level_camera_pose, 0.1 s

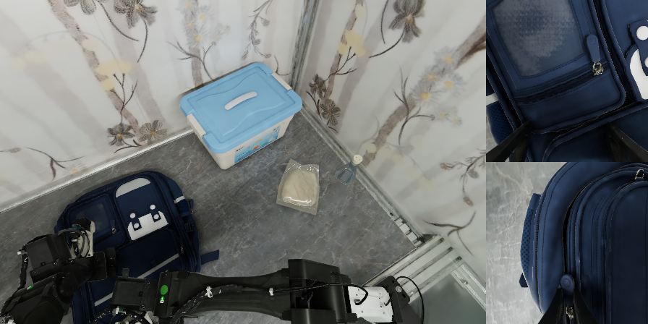R -207 730 -13, -36 90 -24, -53 2 85, 12. L -385 739 130, -10 89 45, 99 3 16, 85. Camera 787, 0 87 50, 100 0 0
R448683247464590476447502585012 L404685282490589545599503516085

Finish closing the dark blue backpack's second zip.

R458683255463590477449501586007 L406691279493592538599501515084
